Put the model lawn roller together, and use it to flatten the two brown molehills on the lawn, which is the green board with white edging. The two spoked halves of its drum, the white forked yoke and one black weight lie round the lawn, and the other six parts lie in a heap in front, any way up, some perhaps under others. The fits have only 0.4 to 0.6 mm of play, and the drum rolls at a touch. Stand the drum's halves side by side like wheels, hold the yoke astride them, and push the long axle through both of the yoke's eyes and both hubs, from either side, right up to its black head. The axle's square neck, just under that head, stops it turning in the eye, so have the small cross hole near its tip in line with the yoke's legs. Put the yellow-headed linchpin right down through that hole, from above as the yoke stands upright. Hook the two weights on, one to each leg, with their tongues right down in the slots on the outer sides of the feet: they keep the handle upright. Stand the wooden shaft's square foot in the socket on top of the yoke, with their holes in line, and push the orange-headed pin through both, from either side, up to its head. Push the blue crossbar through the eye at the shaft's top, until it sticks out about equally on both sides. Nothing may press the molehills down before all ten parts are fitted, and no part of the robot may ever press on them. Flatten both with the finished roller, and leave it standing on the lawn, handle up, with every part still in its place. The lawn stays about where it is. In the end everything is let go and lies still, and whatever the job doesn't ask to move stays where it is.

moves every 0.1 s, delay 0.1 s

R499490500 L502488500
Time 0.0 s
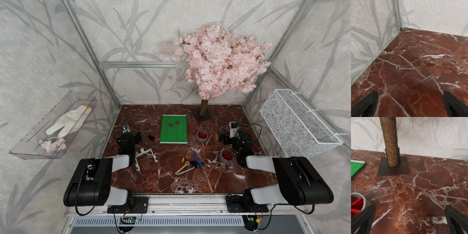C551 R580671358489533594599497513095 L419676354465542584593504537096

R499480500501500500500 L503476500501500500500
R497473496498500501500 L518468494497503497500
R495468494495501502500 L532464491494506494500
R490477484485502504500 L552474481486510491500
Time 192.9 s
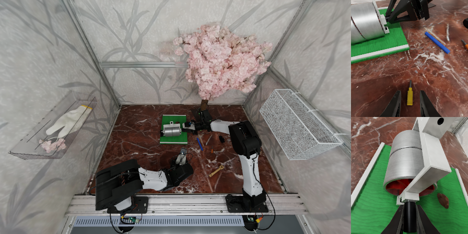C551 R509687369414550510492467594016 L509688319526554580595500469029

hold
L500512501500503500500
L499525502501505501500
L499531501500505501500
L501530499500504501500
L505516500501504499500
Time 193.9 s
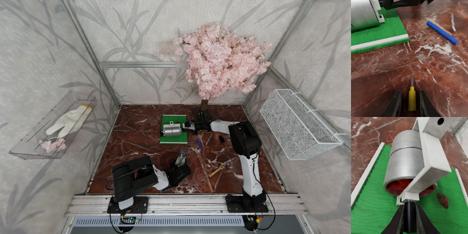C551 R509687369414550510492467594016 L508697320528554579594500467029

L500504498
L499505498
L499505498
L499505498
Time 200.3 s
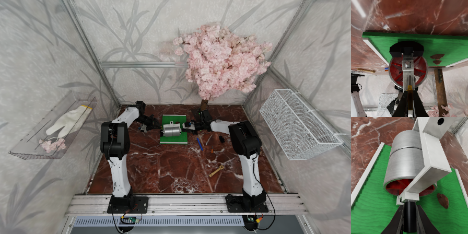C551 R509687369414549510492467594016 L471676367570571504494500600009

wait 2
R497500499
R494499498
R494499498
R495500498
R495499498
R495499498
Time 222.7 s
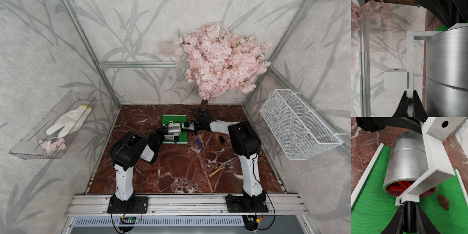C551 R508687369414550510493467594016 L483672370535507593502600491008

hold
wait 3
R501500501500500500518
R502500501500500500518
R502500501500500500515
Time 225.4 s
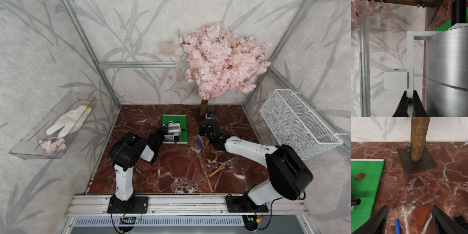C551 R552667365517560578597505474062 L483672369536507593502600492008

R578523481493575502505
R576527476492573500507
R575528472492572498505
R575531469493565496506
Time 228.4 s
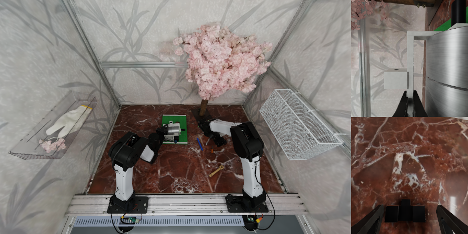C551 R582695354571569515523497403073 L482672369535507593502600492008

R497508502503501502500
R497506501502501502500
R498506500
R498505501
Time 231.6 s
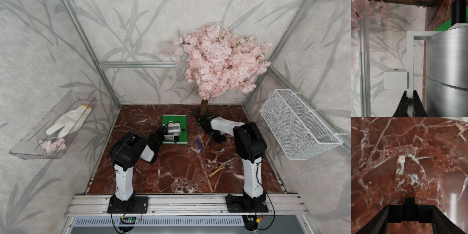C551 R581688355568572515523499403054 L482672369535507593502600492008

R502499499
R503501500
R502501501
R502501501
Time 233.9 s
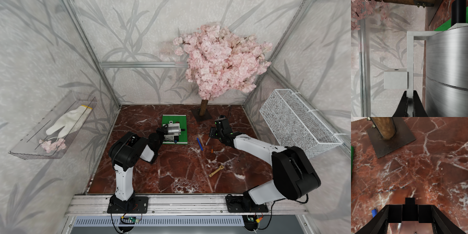C551 R558677362484573566599516507054 L482672369535507593502600492008

R422479522521419514490
R424482518521419515490
R427479514522419517490
R436481507521422518490
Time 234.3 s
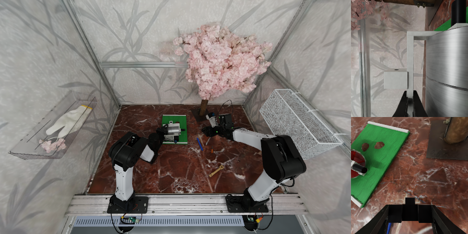C551 R542680370439566543571521567054 L482672369535507593502600492008

R444487498519426518490
R453495488514434518490
R459500480510442518490
R464505477507453517490
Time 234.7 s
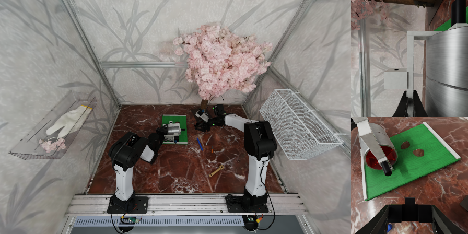C551 R532683375421561511526516595054 L482672369535507593502600492008

R466509477504462517490
R466508477501474516490
R466506480500483516490
R471499484499491515490
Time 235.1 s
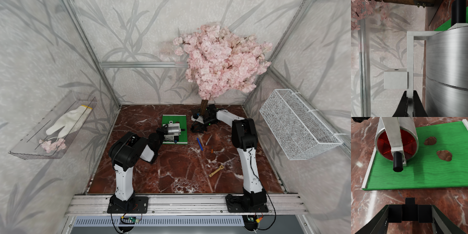C551 R525693371420559489498515599054 L482672369535507593502600492008

R475494491500494516490
R480492495500496515490
R483491495499496515490
R485491494499497514490
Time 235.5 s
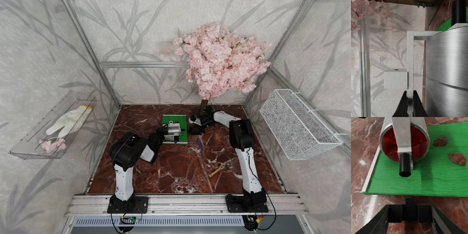C551 R523693371420559489496513599054 L482672369535507593502600492008

R485491494498497514490
R485490494498497514490
R485487495498497514490
R486488495498497514490
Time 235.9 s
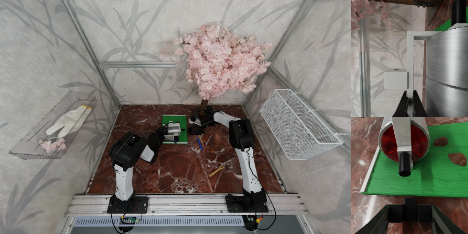C551 R523693370419557489495513599054 L482672369535507593502600492008

R488490494498497512490
R491490495498498510490
R494491496498498508490
R496492497499499506490
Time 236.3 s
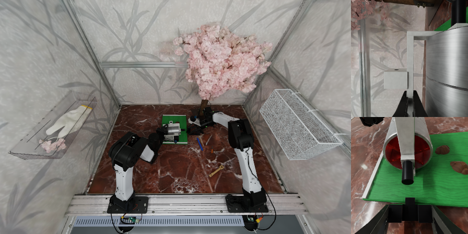C551 R520692369415551487493514599054 L482672369535507593502600492008

R498494498499499504490
R499497499
hold
hold
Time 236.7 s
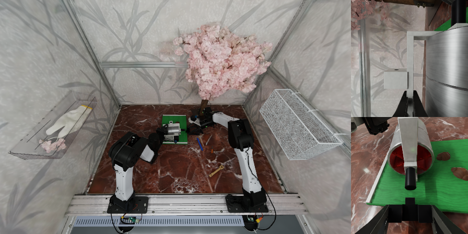C551 R519691369413547486491514599054 L482672369535507593502600492008

hold
hold
R494500500500500500490
R488500500499501502490
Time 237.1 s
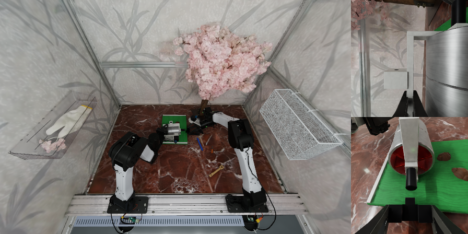C551 R519691369413547485491515599054 L482672369535507593502600492008

R482500501
R480500500499501503490
R483500500
R488500501
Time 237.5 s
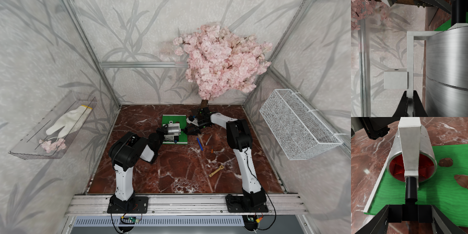C551 R513690368412545485490514598054 L482672369535507593502600492008

R494500502
R497500503
R499501502
hold
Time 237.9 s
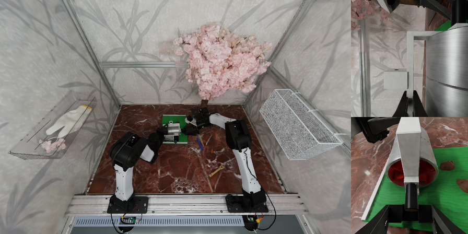C551 R512690368412545485491515598054 L482672369535507593502600492008

hold
hold
hold
hold
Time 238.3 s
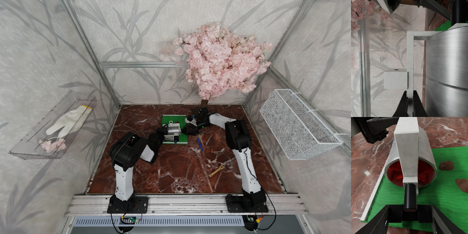C551 R512691368412545485492516598054 L482672369535507593502600492008

hold
hold
hold
R497500499499500502490
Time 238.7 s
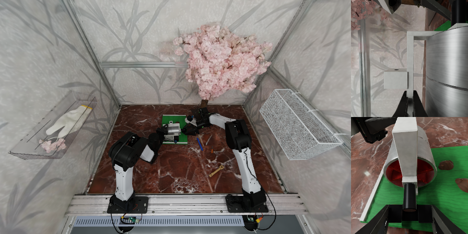C551 R512691369412545486492516598054 L482672369535507593502600492008

R494501499499500503490
R493501499
R492500499498499502490
R493500500
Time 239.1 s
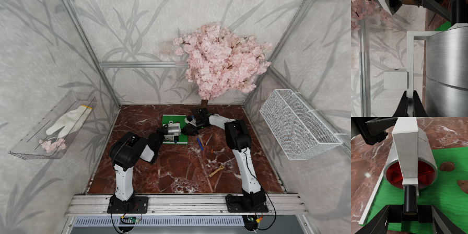C551 R511691368411542484491517598054 L482672369535507593502600492008

R494500501
R494497503
R492494504500500500490
R491494503499499500490
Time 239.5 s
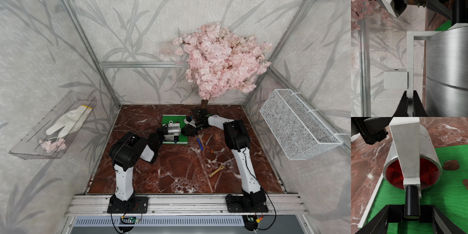C551 R510692367411542484492520598054 L482672370535507593502600492008

R490495503
R491496502499498499490 L502500499
R493496501499498498490 L504500498
R493496500 L505501498
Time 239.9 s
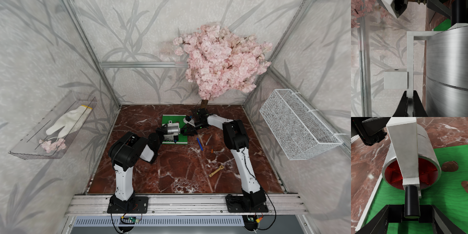C551 R509692368411542482492523597054 L481672370533507594502600492008

R494496499 L505500498
R494496500 L504500498
R494496500 L504500498
R494496500 L503500499
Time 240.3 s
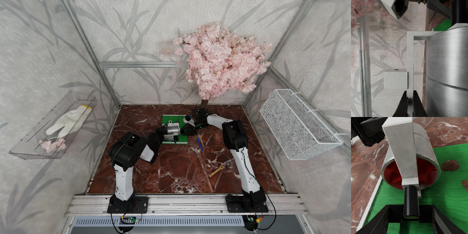C551 R509692368411542482492524597054 L481672370533507594502600492008

R494496500 L502500499
R494496500503499500490
R495496500
R495497499
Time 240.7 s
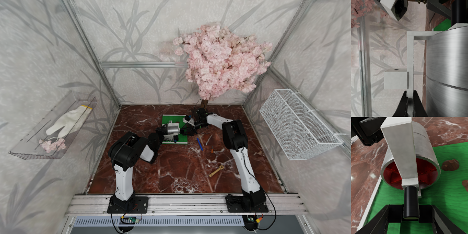C551 R509692368412544482492524597054 L481672370533507594502600492008

R496496499 L502500499
R496497499 L502501499
R497497499 L503500499
R497497498 L503500499
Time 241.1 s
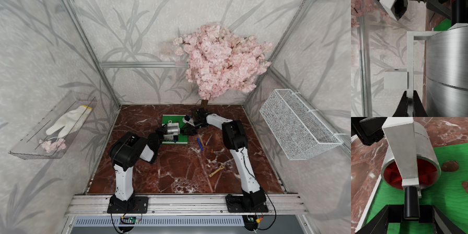C551 R508692369412544482492522597054 L481672370533507594502600492008

R498497498 L503500499
R498497498 L503501499
R498497498 L503500498
R498497498 L503500498
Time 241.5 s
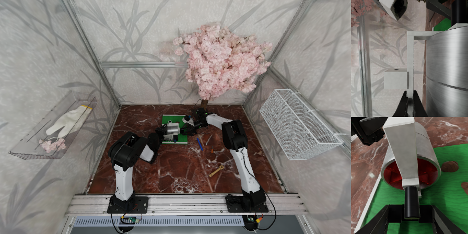C551 R508693369412544482492522597054 L481672370533507594501600492008

R499497498 L504500499
R499497498 L503500499
R499497498 L503500499
R499497498 L503500499
R499497498 L503500499
R502497501501499503490 L503500499
R506497503502498504490 L503500499
R506495504502499506490 L503500499
R506494505501500507490 L503500499
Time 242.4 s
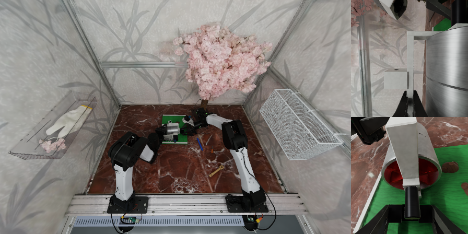C551 R508693369412544483490519598054 L481672370533507594502600492008

R506494505500500507490 L503500499
R506494505500500506490 L503500499
R506494505500500506490 L503500499
R506494505499500506490 L503500499
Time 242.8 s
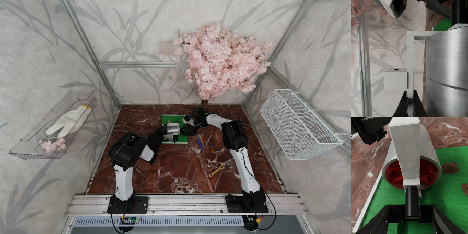C551 R508693369412544483490519598054 L481672370533507594502600492008

R506494505499501506490 L503500499
R506494505499501506490 L503500499
R505495505499500505490 L502500499
R505498504499500503490 L502500499
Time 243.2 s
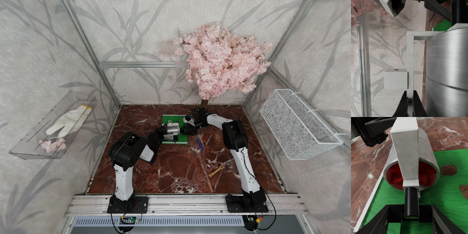C551 R508690369409538481488519598054 L482672370535507593503600491008

R506502504 L498500501
R506502505 L496500502
R506502505 L496500502
R505502504 L496500502
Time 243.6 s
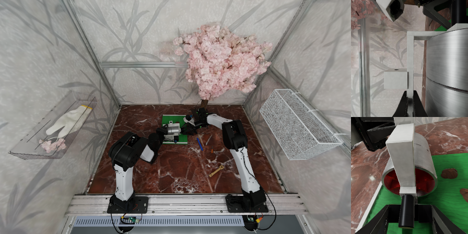C551 R508690369409537481487519597054 L482672369535507593503600491008

R504502504 L496500502
R503502503 L496500502
R503502503 L496500502
R503502502 L496500502
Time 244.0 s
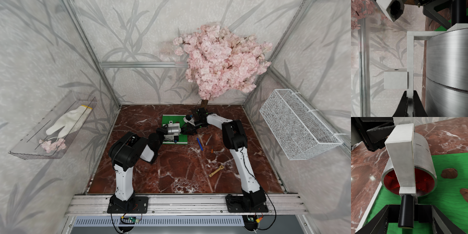C551 R508690369409537481487520597054 L482672369535507593503600491008

R503502502 L496500502
R503502502 L496500502
R503502502 L496500502
R502502502 L496500502
R502502501 L496500502
R501502501 L496500502
R501502501 L496501501
R501502501 L497500501
R501501501 L497500501
R501501501 L498501501
L498501501
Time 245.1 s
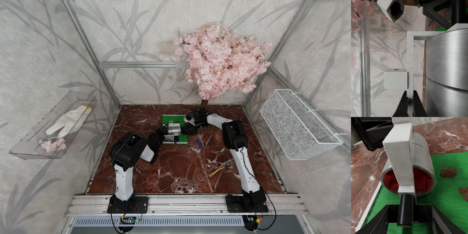C551 R509691369409538481488519597054 L483672369536507593502600492008

hold
L498500501
hold
hold
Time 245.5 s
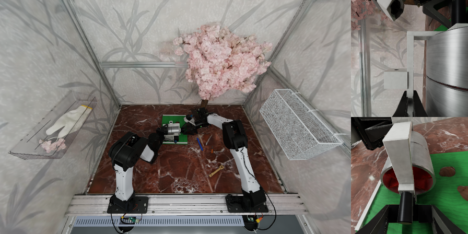C551 R509691370410538482488519597054 L482672370535507593502600492008

hold
R497500496501501498490
R494500492502502496490
R493499492500502497490
R493497494499501497490
R492497494497499497490
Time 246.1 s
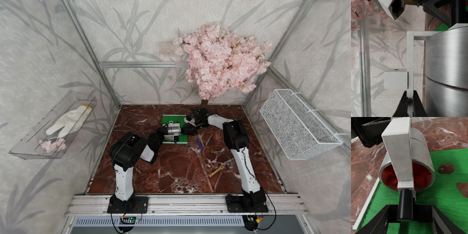C551 R510692370410540485491518598054 L482672369535507593501600492008

R491498493497498496490
R491497493497498497490
R492500491497498498490
R493501491497498500490
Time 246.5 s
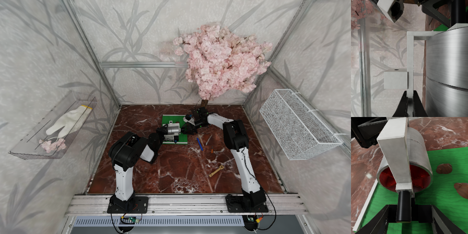C551 R509691370411543484492519598054 L482672370535507594502600492008

R493501492
R493501492
R494500493
R495500494
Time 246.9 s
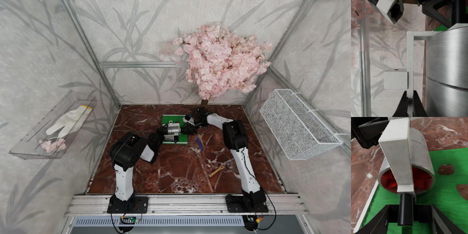C551 R508691369411543483491519598054 L482672370535507594502600492008

R498500496
R499500497
R499500497
R499500497
R499500498
R499500498
R499500498
R499500498
R499500498
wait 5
R499501499499499500490
R498502500497498499490
R498502500498498497490
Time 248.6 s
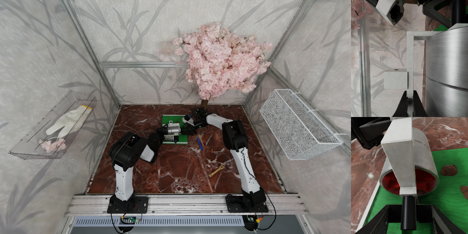C551 R508691368412543482491522597054 L482672370534507594502600492008

R498503501499498495490
R499504500501498495490
R499504501503498494490
R499505502503499495490
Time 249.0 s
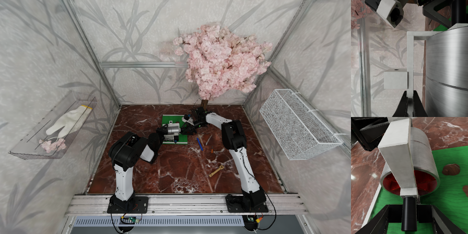C551 R508691368413544480490525596054 L482672370534507594502600492008

R499505502503499495490
R499506502503499496490
R499506503503499496490
R499506503503499497490
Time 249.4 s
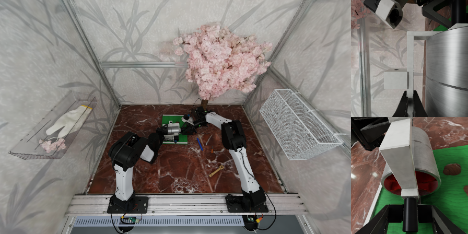C551 R507690368413546479490525596054 L482672370534507594502600492008

R500506502503500497490
R500505502502500498490
R501504501
R501504501
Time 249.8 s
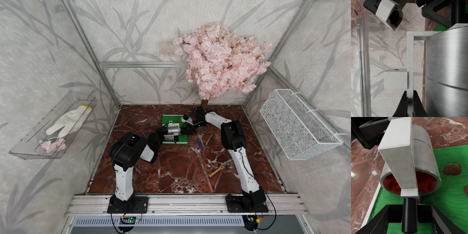C551 R507691368414547479490524597054 L482672370534507594501600492008

R501504501
R501504501
R501504501
R501504501
R501504501
R501504501
R501504501
R501503501
R501502500
R501502500
R501502500
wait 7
R501501502500501501490
R502501505
R502500506
R502499507
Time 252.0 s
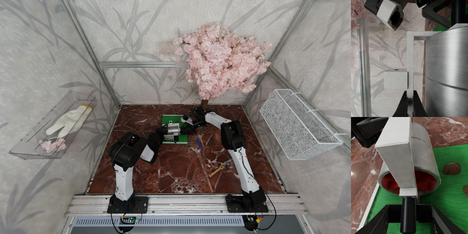C551 R507692369414547480490523597054 L482672370534507594501600492008

R502498507
R503496506
R503497507
R504497507
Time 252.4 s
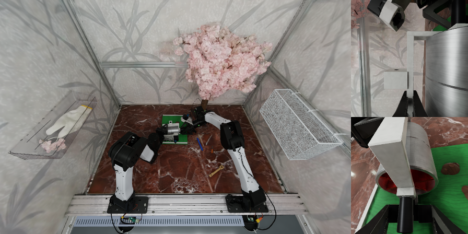C551 R507692370414547479490525596054 L482672370534507594502600492008

R503498506
R501500505503500500490
R501501505503500500490
R501502504
R501502504
R502502504
R502502504
R502502504
R501502504
R502502504
R502502504
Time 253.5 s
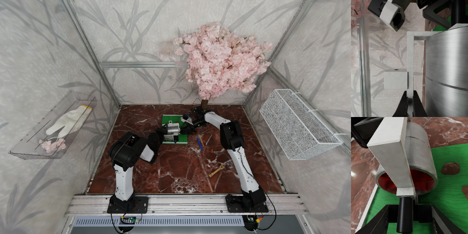C551 R507692370414547479490525596054 L482672370534507594502600492008

R501502504
R501501504
R501502503
R502501503
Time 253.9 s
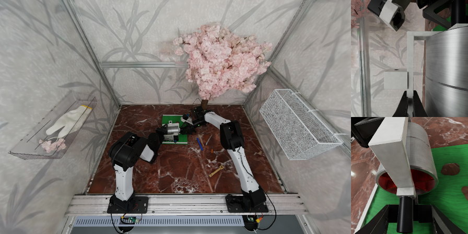C551 R507692370414547479489524596054 L481672370534507594502600492008

R502501503
R502501503
R502501502
R502501502
R502501502
R502501502
R502501502
R502500502
hold
R500501501503500496490
R499501500506499493490
R499501500509499490490
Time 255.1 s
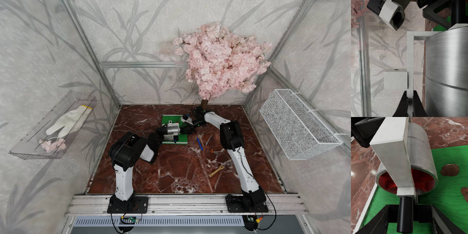C551 R506692370414547479489522597054 L481672370533507594502600492008

R500501500511500488490
R499502500513500485490
R499502499513500483490
R499503499512500483490
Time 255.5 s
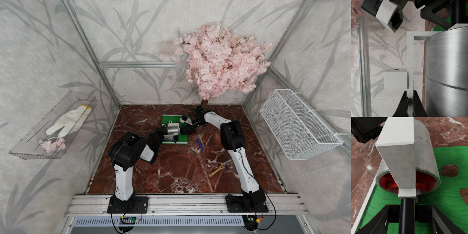C551 R506692370418554483489515598054 L481672370533507594502600492008

R499503498511500483490
R499503498508500486490
R500503498505500489490
R500502499503500492490
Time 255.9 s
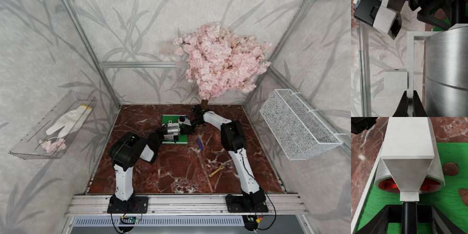C551 R506692370424563487490509599054 L481672370533507594502600492008

R500502499503500494490
R500502499502500494490
R500502499502500494490
R500502499502500494490
R500502499502500494490
R500502499502500494490
R500501499502500494490
R500501499502500494490
R500502499502500494490
R500501499502500494490
R500501499502500494490
R500501499502500494490
R500501499502500494490
R500501499502500494490
R500500499502500495490
R499499499502500497490
R500499499502500497515
R499499498502500497515
